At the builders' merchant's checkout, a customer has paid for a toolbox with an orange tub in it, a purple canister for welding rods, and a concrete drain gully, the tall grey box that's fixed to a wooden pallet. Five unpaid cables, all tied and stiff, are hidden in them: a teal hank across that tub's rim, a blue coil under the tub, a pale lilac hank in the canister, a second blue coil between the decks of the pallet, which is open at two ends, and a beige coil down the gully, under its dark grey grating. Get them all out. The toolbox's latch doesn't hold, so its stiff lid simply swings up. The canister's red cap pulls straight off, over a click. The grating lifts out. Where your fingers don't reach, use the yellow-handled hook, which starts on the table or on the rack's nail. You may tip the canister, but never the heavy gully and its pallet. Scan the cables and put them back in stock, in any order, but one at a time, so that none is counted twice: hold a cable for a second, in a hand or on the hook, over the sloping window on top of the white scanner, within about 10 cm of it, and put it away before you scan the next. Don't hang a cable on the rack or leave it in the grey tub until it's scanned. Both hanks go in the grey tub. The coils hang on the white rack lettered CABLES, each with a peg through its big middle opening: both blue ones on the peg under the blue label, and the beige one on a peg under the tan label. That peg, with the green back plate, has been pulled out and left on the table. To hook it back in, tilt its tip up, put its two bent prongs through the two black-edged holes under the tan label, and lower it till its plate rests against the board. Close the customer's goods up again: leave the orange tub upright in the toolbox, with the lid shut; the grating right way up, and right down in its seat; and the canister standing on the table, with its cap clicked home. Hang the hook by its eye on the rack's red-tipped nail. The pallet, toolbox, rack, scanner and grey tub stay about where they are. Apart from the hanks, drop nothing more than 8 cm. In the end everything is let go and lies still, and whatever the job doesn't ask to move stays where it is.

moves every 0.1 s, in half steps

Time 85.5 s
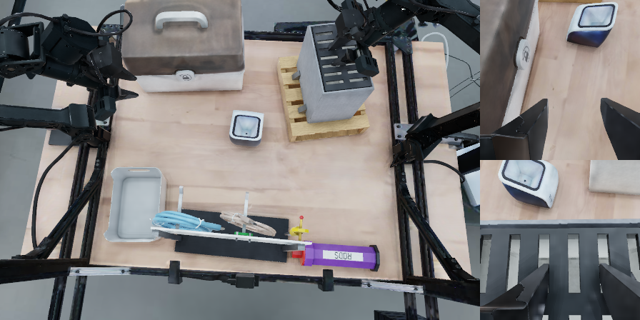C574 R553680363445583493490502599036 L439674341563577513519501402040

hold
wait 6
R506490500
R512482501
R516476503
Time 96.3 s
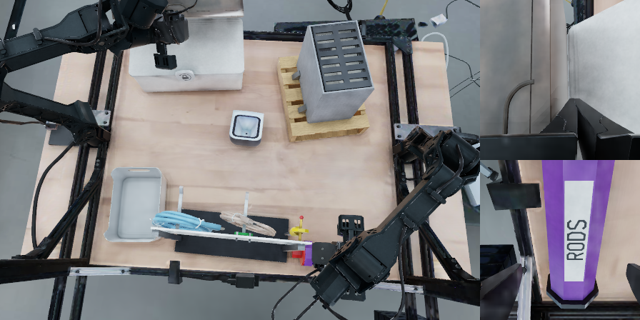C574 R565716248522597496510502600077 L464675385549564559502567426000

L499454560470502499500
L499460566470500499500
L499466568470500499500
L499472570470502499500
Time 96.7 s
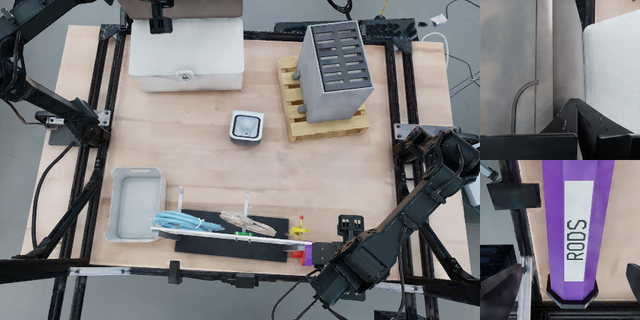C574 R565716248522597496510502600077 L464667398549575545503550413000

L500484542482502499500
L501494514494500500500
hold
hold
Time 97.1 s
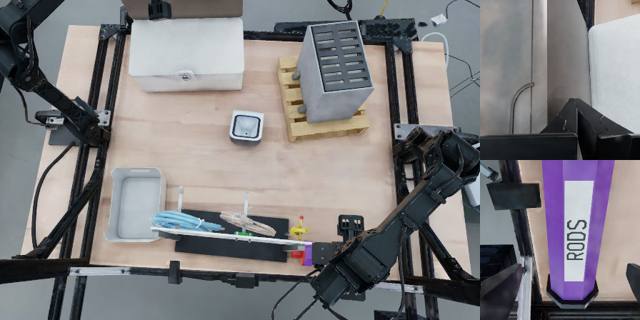C574 R565716248522597496510502600077 L464666402549577540502545411000

hold
hold
L492496462492500498500
L484490423484498497500
L492504426469480485500
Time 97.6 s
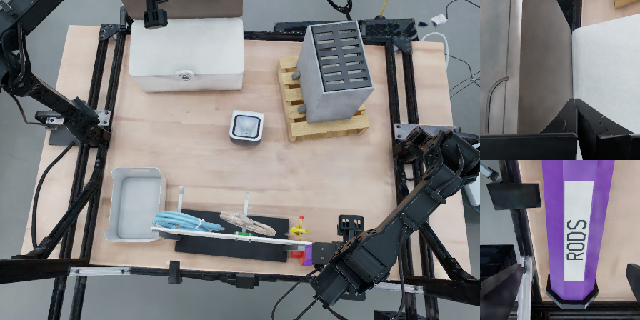C574 R565716248522597496510502600077 L462665393550579536505538408000

L502518452457462474500
L505528472450454470514
L507526476453454472510
L505526480453454474507
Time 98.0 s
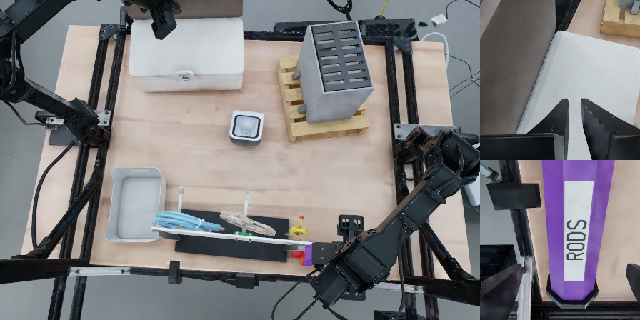C574 R565716248522597496510502600077 L464669387555579527540504408010

L505526480453454474500
L503526484451452474506
L503524484451454476506
L501524486451454476500
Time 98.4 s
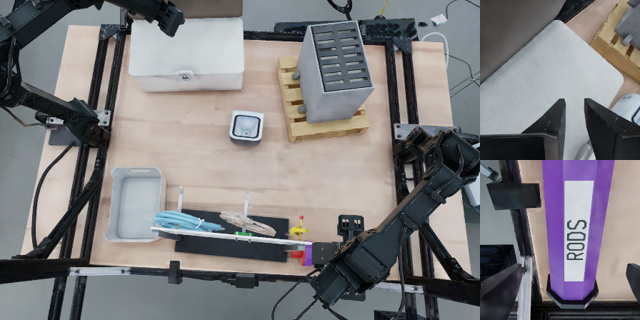C574 R565716248522597496510502600077 L465673385560577521565468431016

L501522488451452476500
L502526490449452476507
L502524492449454476507
L504524492449456478505
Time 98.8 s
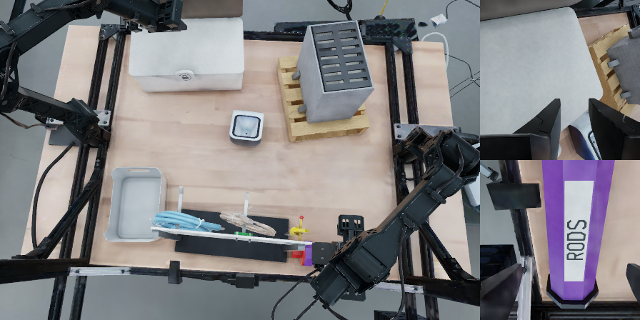C574 R565716248522597496510502600077 L465677384566574516574439472022

L502524494449456480500
L502522496447456479510
L502524496445456479510
L502522496445458479506
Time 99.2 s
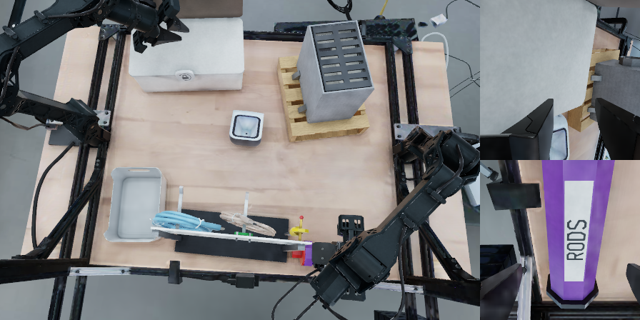C574 R565716248522597496510502600077 L465682384572569512566428520032

L500524496445458481500
L500522498445460481507
L502524498443460481507
L502522498441462481505
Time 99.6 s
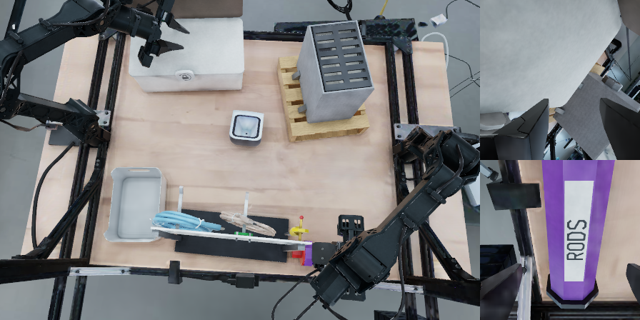C574 R565716248522597496510502600077 L464687385578562508544437563039

L502522496441464483500
L502522498439466483500
L504522498437466483500
L504530498439470485500
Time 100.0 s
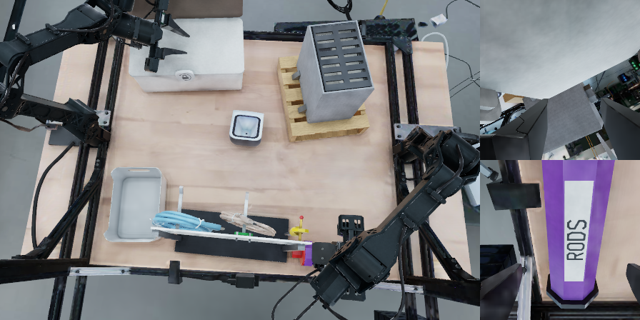C574 R565716248522597496510502600077 L464692385583555504518466592040

L506538498441472485500
L504552500466484492500
L502562500488494497500
L500542500
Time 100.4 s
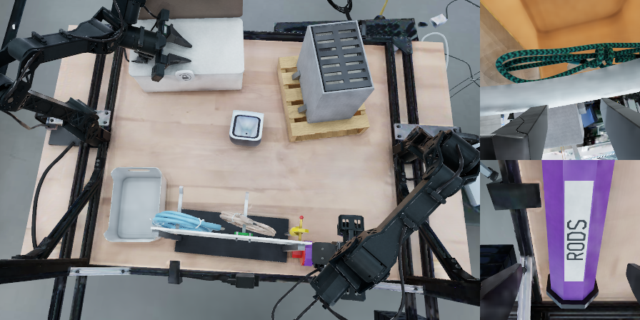C574 R565716248522597496510502600077 L464703385586551502507485599040

L500514500
hold
hold
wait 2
L504466500506504510500
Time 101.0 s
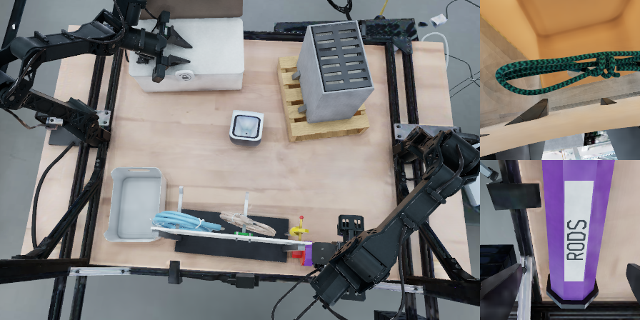C574 R565716248522597496510502600077 L465702385586552501508485599040

L506432502513506517500
L508450504530516533510
L508490506542522542510
L504506506550530546506
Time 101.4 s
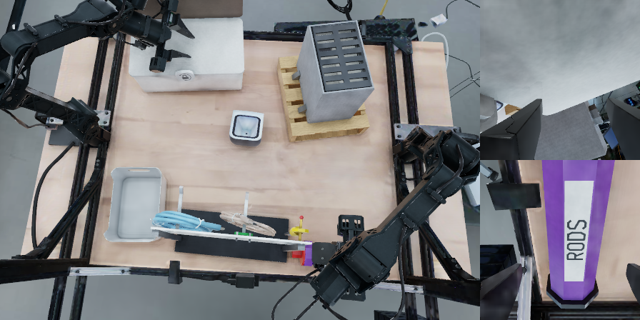C574 R565716248522597496510502600077 L467695386571570504525468591049

L500504506548534544500
L496502506546536542510
L494504504546540544510
L494504506544542542506
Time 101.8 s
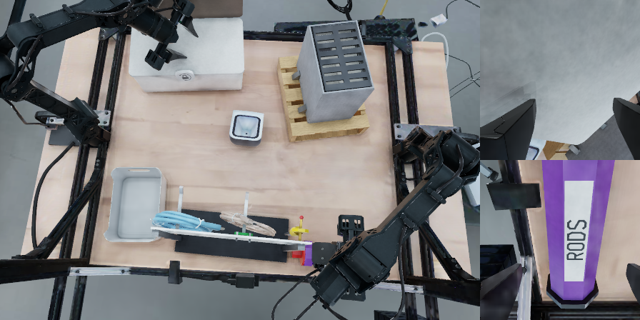C574 R565716248522597496510502600077 L467695386553584511554456571058

L494502508542542544500
L493502512538544544509
L495502512536546544509
L497504514532548544505
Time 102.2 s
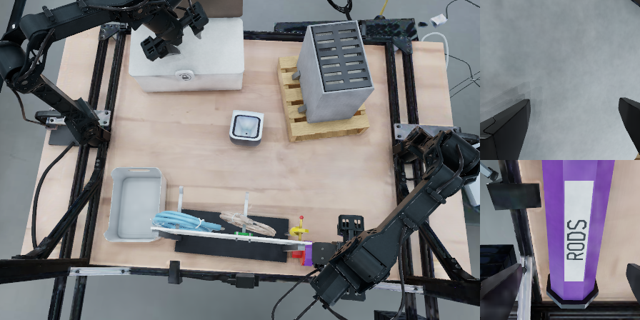C574 R565716248522597496510502600077 L467695387531593521585463537067

L501504514530550545500
L503506518528548547500
L507510518524550549500
L507532516518538537500
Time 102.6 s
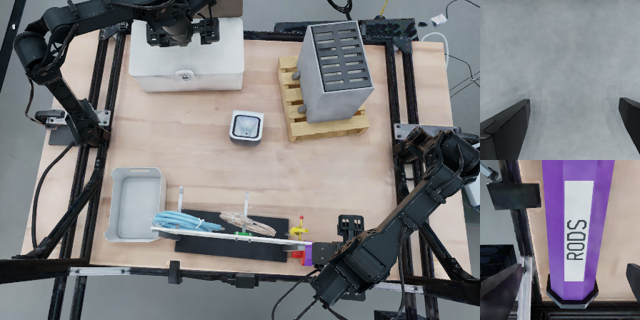C574 R565716248522597496510502600077 L468698389510594532599489500067

L507552512511526525500
L504566508505512512500
L504568504502504504500
L500542502
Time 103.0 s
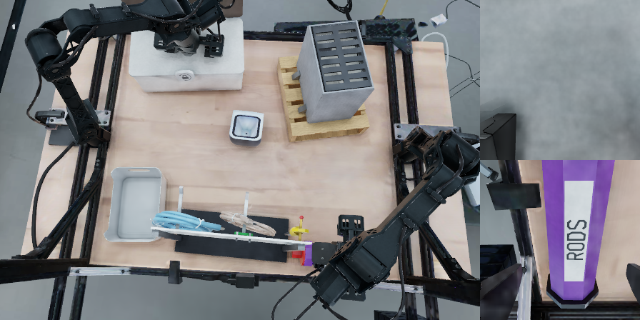C574 R565716248522597496510502600077 L469711390504594535599501487067

L500512500
L502496500500500500460
L502498500500500500460
L502498502502500500460
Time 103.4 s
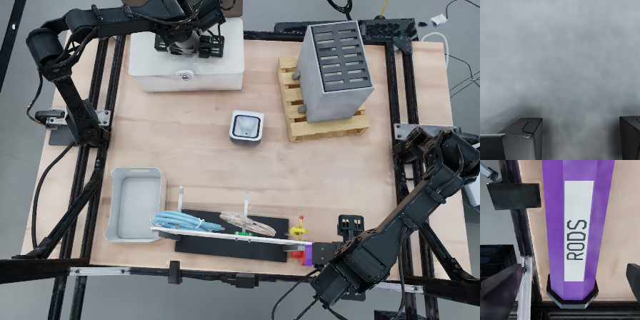C574 R565716248522597496510502600077 L469711390503594535599501488035

L500500500500500500465
L500500500500500500477
L500502500500500500482
L500500500500500500482
L500500500500500500482
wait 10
L500466500
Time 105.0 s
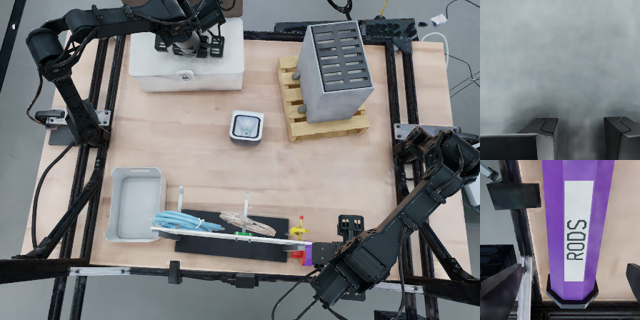C574 R565716248522597496510502600077 L469711390503594535599501488019

L498432500
L500408490
L497402480
L518420453498522496490
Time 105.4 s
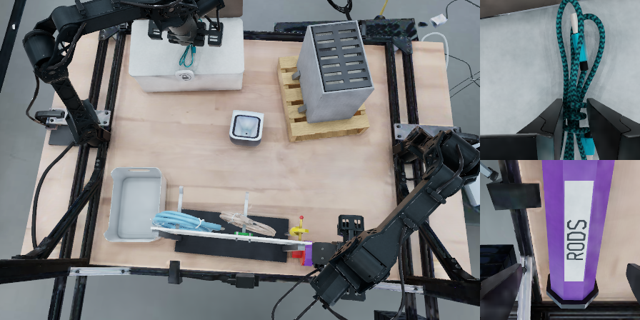C574 R565716248522597496510502600077 L469694387504594535599501486019

L537440428496542492490
L554472413496560490490
L560490413498566490490
L564506413498570492490
